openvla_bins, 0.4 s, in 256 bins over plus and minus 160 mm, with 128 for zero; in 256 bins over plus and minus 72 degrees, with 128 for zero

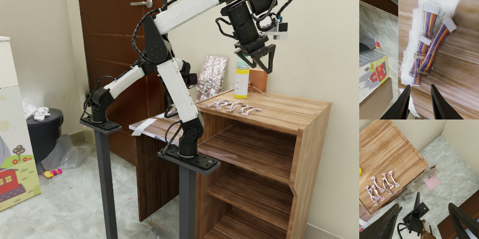R 243 -159 804, 47 79 38, 19 34 -92, 94. L -34 -70 1551, -26 86 44, 86 41 -30, 38. Camera 523, 0 -94 -35

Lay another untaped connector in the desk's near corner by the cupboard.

128 128 128 128 128 128 255 128 132 129 128 128 128 101
